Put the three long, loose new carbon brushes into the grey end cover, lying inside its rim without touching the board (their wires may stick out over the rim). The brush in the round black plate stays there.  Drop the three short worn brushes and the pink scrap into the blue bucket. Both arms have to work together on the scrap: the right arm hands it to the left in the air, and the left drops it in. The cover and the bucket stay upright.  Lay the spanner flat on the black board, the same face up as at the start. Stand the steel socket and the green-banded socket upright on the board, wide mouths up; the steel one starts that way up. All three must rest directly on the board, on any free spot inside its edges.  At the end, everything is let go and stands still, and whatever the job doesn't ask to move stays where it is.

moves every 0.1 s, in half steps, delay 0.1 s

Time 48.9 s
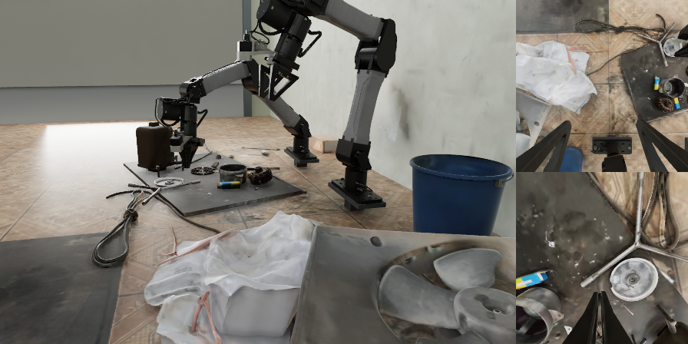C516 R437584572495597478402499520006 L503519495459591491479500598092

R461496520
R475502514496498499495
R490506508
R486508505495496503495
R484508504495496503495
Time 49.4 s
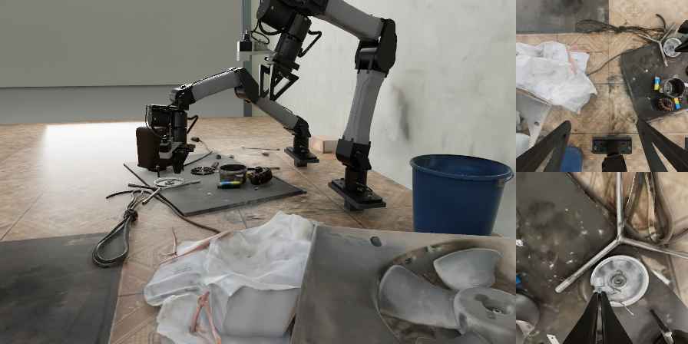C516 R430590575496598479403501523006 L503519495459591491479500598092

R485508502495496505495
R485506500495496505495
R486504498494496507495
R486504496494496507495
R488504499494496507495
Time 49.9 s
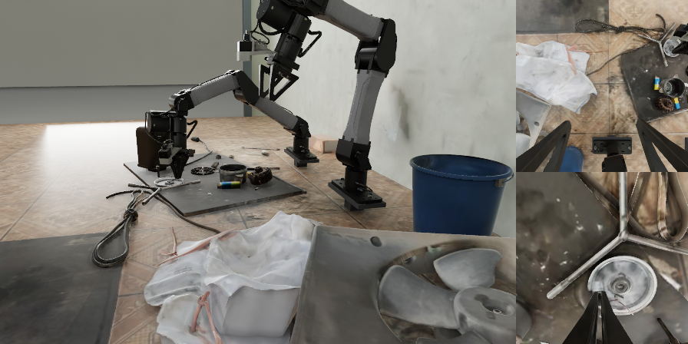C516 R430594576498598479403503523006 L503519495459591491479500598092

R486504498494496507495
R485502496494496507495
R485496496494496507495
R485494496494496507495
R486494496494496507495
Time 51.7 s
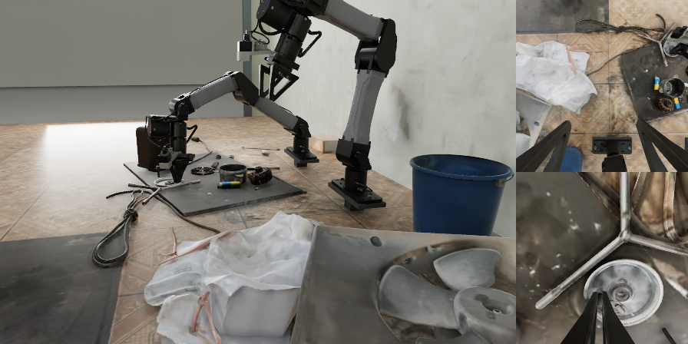C516 R429598576497598478403502523012 L503519495459591491479500598092

R492484498496498505500
R492484498496498505500
R492484498496498505500
R492484498496498505500
R492460498496498505500
R492436500
R492408498
R492382498496498505500
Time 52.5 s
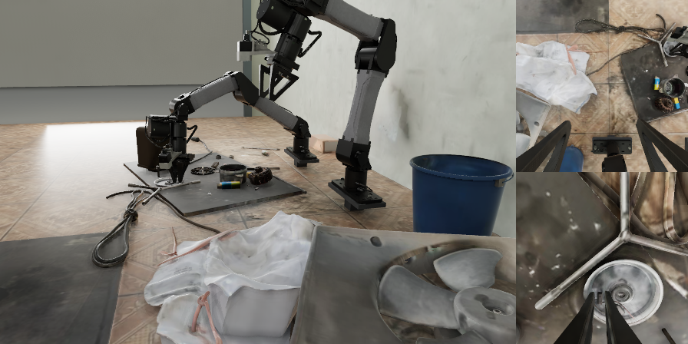C516 R429598576497598478403502523016 L503519495459591491479500598092

R511376497
R537386500502500499500
R571406497506504493500
R583402492507506498500
R594404482507508504506
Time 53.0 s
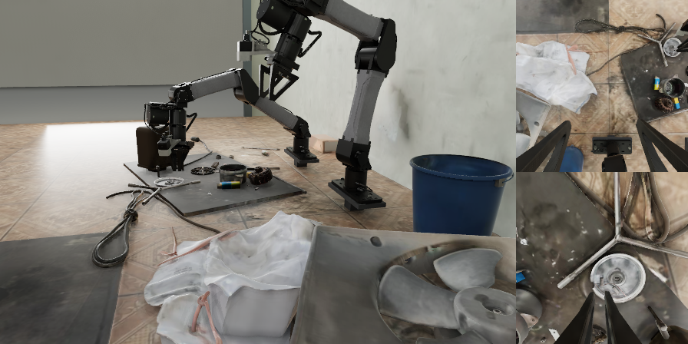C516 R432586575498598479403503524016 L503519495459591491479500598092

R593414480509510507506
R582432481508514508500
R571444484507516512500
R566450485506516514500
R563448482506516514500
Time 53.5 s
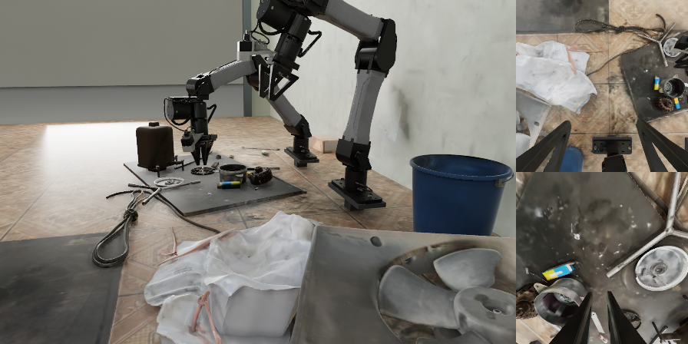C516 R453581571504599487404508526021 L503519495459591491479500598092

R562444478504516516500
R562444478504516516500
R565448481504518516500
R567448481505518514500
R567450483505518514500
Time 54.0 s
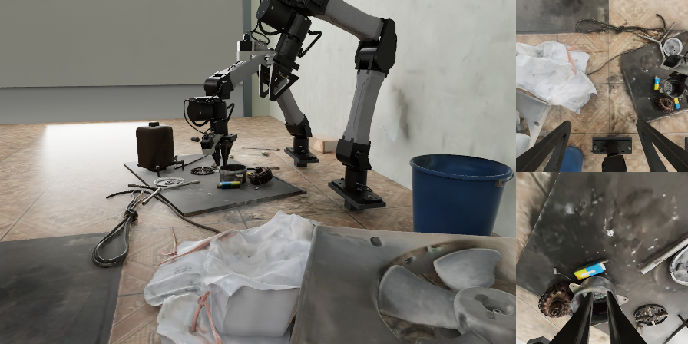C516 R470580567505600493405507531021 L503519495459591491479500598092

R567452483505518514500
R569456484505518514500
R571460484505518512500
R568472486503516511500
R565482489503516511500
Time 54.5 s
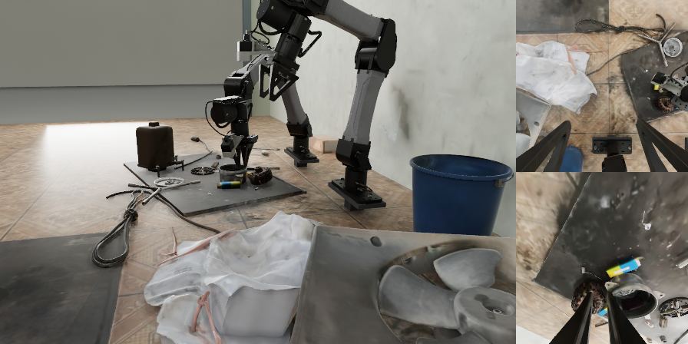C516 R487580562505600499407505537021 L503519495459591491479500598092

R538478496501514513500
R518488495498514514500
R504496493494512515500
R502504494494510515500
R495492495494506515500
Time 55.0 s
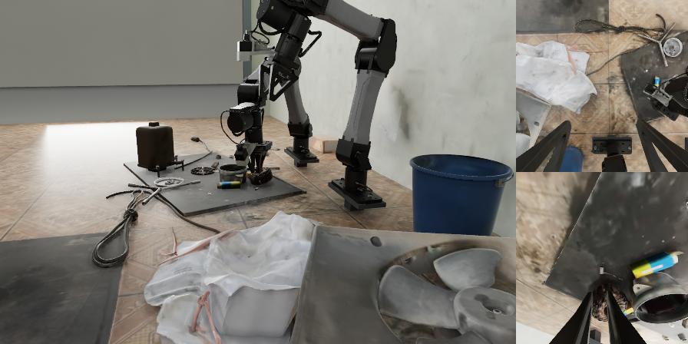C516 R497586562506600503409505542021 L503519495459591491479500598092

R491490489494504515500
R486492490494502515500
R487498494494502513500
R490500497497502512500
R488500497497502512500
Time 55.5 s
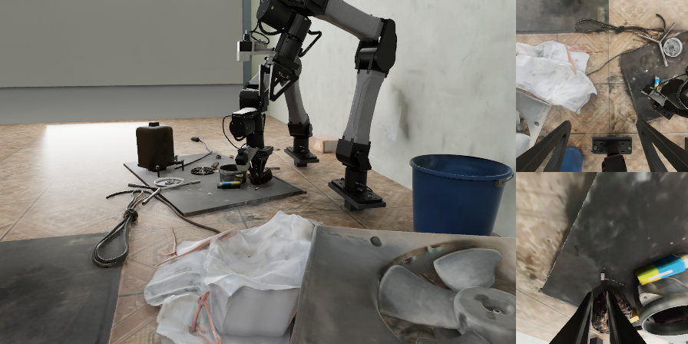C516 R498589561505600501410504543021 L503519495459591491479500598092

R488500497499502510500
R490504499499502510500
R490506499499502510500
R493506502502502509500
R491500502502502509500
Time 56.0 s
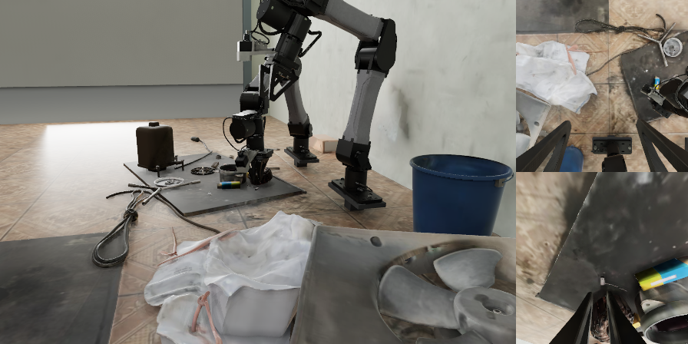C516 R498591560504600499410504543021 L503519495459591491479500598092

R491496502502502509500
R491496502502502509500
R493496504502502509500
R493496504504502507500
R493494504504502507500
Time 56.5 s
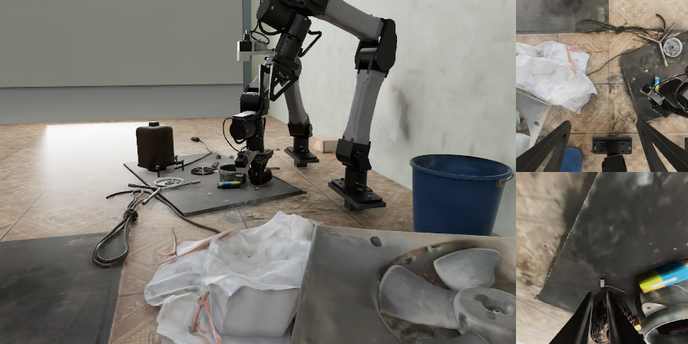C516 R497592560503600498410504543021 L503519495459591491479500598092

R493494504504502507500
R493492504502502509500
R493490504502502509500
R493490502502502509500
R491490502502502509500
R491490502502502509500
R490504506501504504500
R490516508499504502500
R489524509
R492520508499504502500
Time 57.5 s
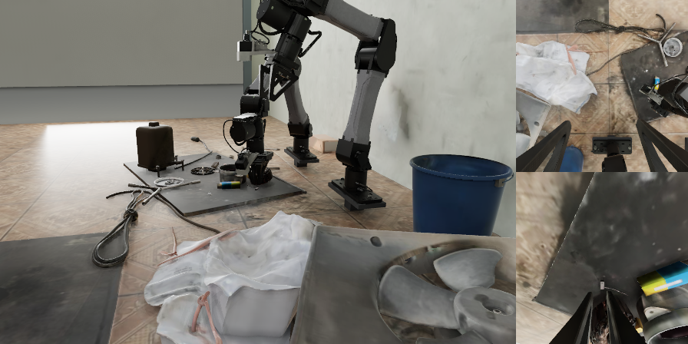C516 R498594560504600499410504543021 L503519495459591491479500598092

R489514503
R490510499
R492510498
R494514500
R494514500
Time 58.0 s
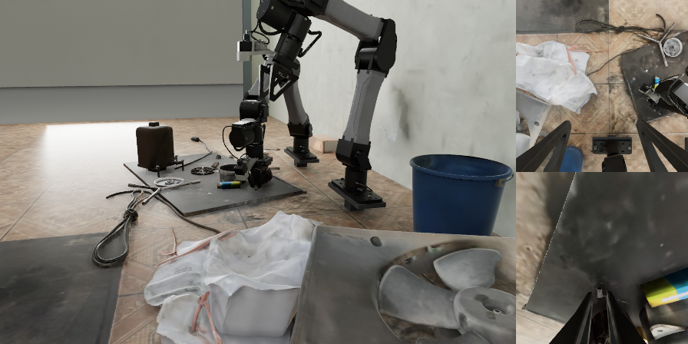C516 R497598561504600499410504544021 L503519495459591491479500598092

R496514501
R496508501
R495506503
R495506503
R495506503
R495506503
R496506501
R495506503
R495506503
R495506503
R495506503
R495506503
R497506503
R495506503
R495506503
R495506503499502502478
R495506503499502502478
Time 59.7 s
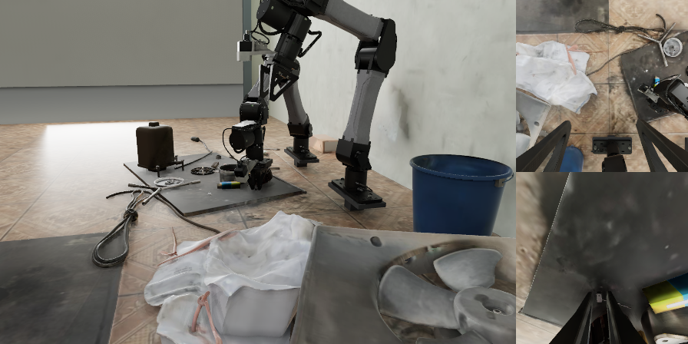C516 R497599561504600499410504544014 L503519495459591491479500598092

R499506502500500500494
R499506502500500500494
R499506502500500500494
R499506502
R499506502
R499506502
R499506502
R499506502
R499506502
R499506502
R499506502
R499506502
R499506502
R499506502
R499506502
R499506502
R499506502
R499486502
R499466502
R499438502
R500412500
R494386498
R490366499497502503495
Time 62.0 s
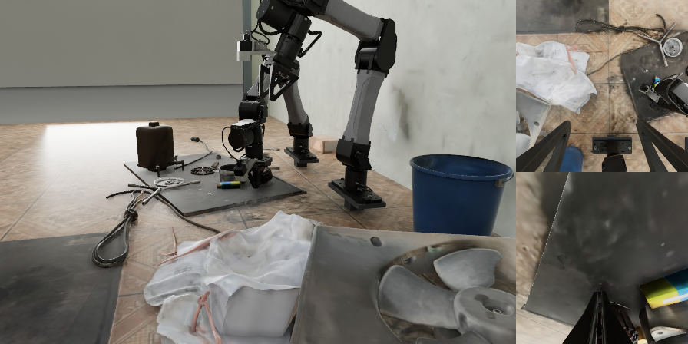C516 R497597561505600500411504544006 L503519495459591491479500598092

R474362505494508507495
R459368514494514507495
R440394523494520507495
R426414527494524507495
R422436526494526507495
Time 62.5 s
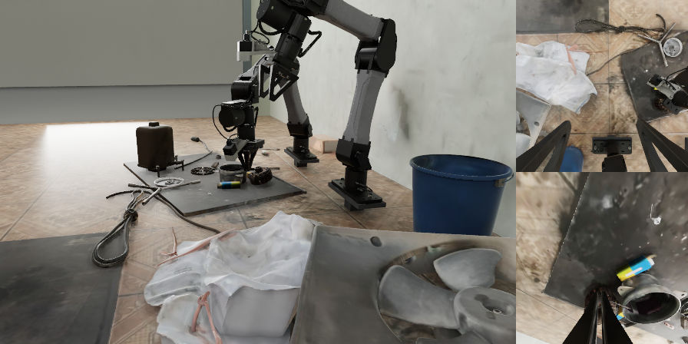C516 R488582560502600496414504550006 L503519495459591491479500598092

R419450523493526509495
R420466520493526509495
R419480517496528507495
R415490514496528507495
R412490511495528509495
